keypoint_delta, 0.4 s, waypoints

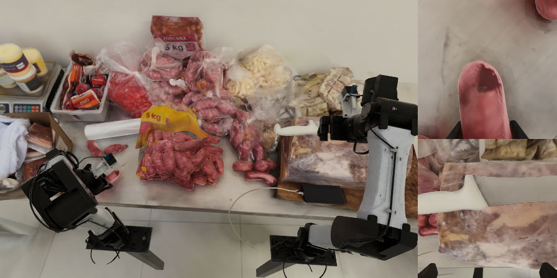R 373 609 411, 3 90 43, 100 0 -7, 94. L -388 880 374, 32 91 28, 65 1 -76, 42. Camera 914, 0 84 54, 100 0 0

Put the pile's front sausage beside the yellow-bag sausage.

R500500499495500502504500502 L501517501516497491498497515
